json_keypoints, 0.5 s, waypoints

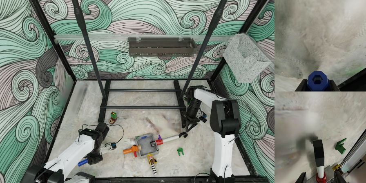R 292 -230 64, -57 25 -78, -82 -19 54, 36. L 136 303 46, -8 25 -96, -91 -41 -2, 30. Camera -52 74 844, 63 -1 -78, -1 -100 1
{"right": {"points": [360.5, -260.1, 157.6, 314.9, -225.0, 48.7, 269.2, -235.6, 78.6]}, "left": {"points": [146.2, 273.3, 162.0, 113.3, 292.9, 45.6, 158.8, 313.2, 46.9]}}

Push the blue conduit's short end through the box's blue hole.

{"right": {"points": [361.8, -259.0, 157.7, 315.0, -224.5, 49.1, 269.5, -235.5, 79.5]}, "left": {"points": [130.1, 261.0, 137.1, 114.1, 293.3, 22.2, 133.8, 297.1, 22.3]}}
